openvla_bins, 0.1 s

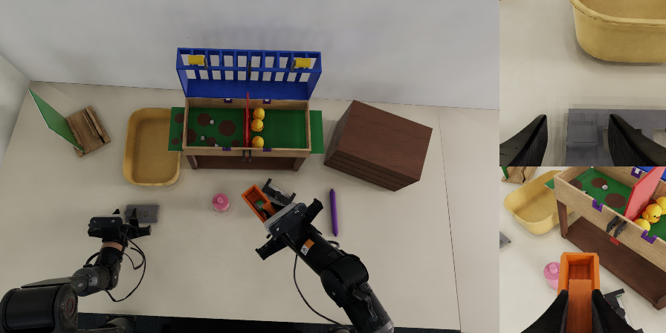R 46 97 725, -52 -41 75, 77 -60 21, 16. L -356 135 958, -4 -57 82, 100 -1 4, 43. Camera 1002, 3 -28 -96

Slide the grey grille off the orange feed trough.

126 128 127 128 126 127 0 128 129 127 128 128 128 114
